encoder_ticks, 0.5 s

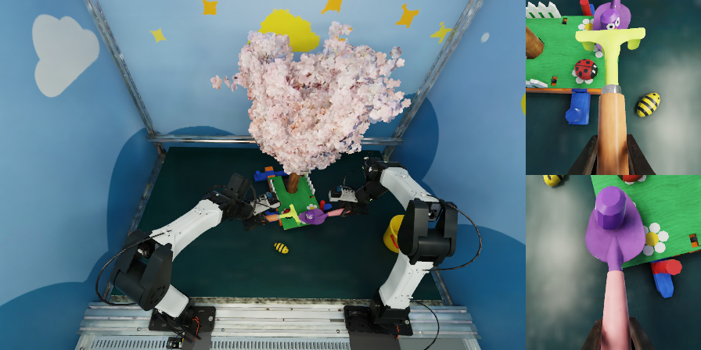R joints 1 109 85 -70 -28 -92, 340 -244 100, -3 46 -89, 100 -2 -5, 22. L joints -29 88 62 -31 29 36, 286 50 132, 17 -65 -74, -96 -26 1, 22. Camera -126 62 870, 64 0 -77, 1 -100 1
2063,3284,3017,1246,1733,1003,22,1721,3052,2749,1693,2381,2461,22

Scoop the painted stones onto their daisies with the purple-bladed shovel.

2077,3283,3002,1277,1738,1021,0,1721,3052,2749,1693,2381,2461,0
